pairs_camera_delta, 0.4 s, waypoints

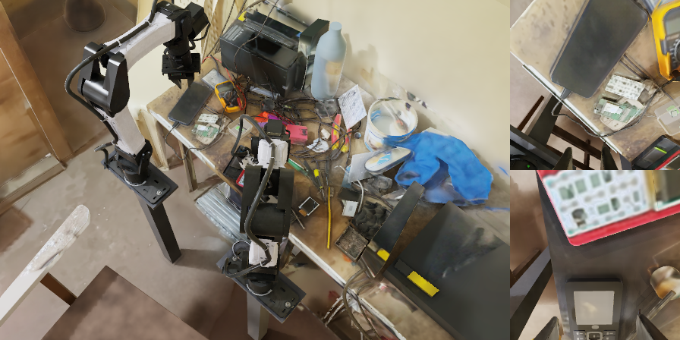R 39 64 1315, -1 49 87, 71 -61 35, 55. L -197 -239 1354, -1 50 87, 100 -6 4, 18. Camera 1211, 1 -50 -87

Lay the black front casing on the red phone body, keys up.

R: position x=+0 y=+16 z=+18 rotation rx=-1.0 ry=+0.1 rz=-0.2 grip=+1 | L: position x=+0 y=+0 z=+0 grip=-1
